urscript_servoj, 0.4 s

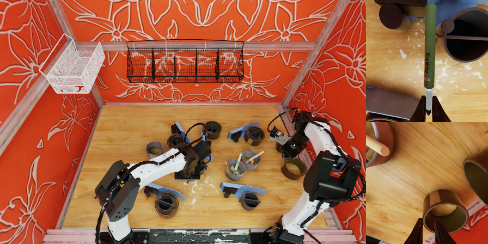R joints -17 105 87 -72 0 -54, 325 -405 103, 0 0 -100, 60 -80 0, 16. L joints -51 101 76 -58 -5 -48, 234 47 82, 14 -4 -99, -3 -100 4, 9. Camera -126 68 894, 64 0 -77, 0 -100 0
servoj([-0.3054, 1.8269, 1.5165, -1.2531, 0.0034, -0.9501]) # right
rq_move(210) # right
servoj([-0.8822, 1.7707, 1.3285, -1.0130, -0.0806, -0.8397]) # left
rq_move(230) # left

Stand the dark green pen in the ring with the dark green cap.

rq_move(213) # right
servoj([-0.6686, 1.6811, 1.4148, -1.1372, 0.1728, -0.8823]) # left
rq_move(255) # left
